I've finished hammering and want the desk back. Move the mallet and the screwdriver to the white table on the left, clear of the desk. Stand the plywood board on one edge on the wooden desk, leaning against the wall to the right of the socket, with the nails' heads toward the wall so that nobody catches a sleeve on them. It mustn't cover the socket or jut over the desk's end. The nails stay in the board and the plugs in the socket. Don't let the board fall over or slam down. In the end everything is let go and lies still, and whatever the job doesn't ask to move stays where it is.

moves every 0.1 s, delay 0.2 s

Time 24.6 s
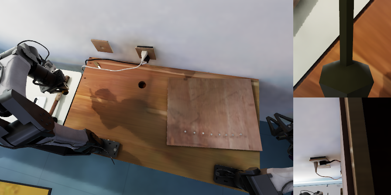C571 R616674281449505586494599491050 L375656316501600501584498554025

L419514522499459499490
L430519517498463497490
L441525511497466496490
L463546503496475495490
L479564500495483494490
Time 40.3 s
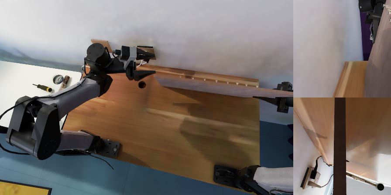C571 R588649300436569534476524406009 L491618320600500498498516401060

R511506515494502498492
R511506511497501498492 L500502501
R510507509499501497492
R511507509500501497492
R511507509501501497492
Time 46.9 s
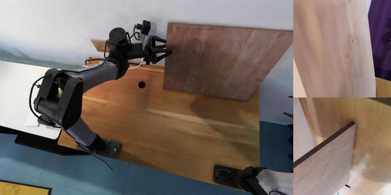C571 R612646287456574551476546414059 L507621340600499506506483402043

L491505509504488501500
L480504507504491501500
L470504506504493501500
L458502502504493502500
L450499499506492502500
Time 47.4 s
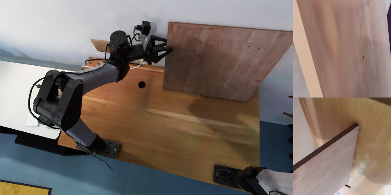C571 R612646287456574551476546414059 L505622342599499515515484403043

L445494482509489503500
L445491467512486504500
L450490463513485505500
L454493469512484505500
L468506488506486506500
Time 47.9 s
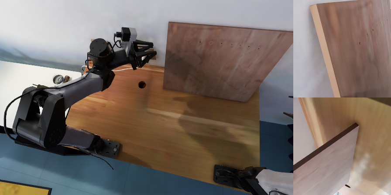C571 R612646287456574551476546414059 L487616333597497526526493404043

L479520501500489506500
L488527508496491506500
L489528509495492505500
L489526508495492505500
L489525507495493505500
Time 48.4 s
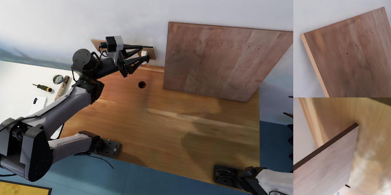C571 R612646287456574551476546414059 L481611328595495532532502405043

L491520506496494504500
L495511503498497502500
L498503501
hold
hold
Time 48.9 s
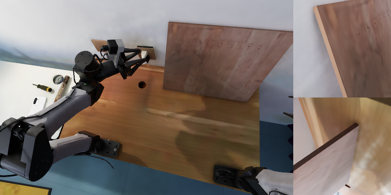C571 R612646287456574551476546414059 L479617329593501537537499407043

hold
hold
hold
hold
hold
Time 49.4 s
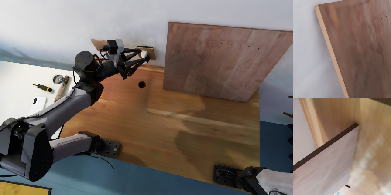C571 R612646287456574551476546414059 L479617329593501538538499407043

hold
hold
hold
hold
hold
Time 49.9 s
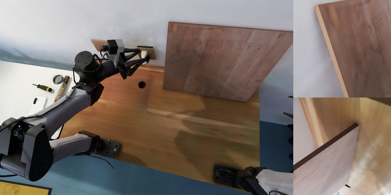C571 R612646287456574551476546414059 L479617329593501538538499407043

hold
hold
hold
hold
hold
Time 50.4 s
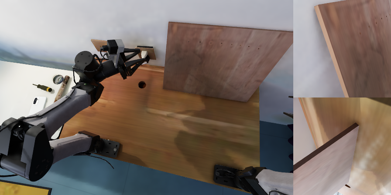C571 R612646287456574551476546414059 L479617329593501538538499407043

done
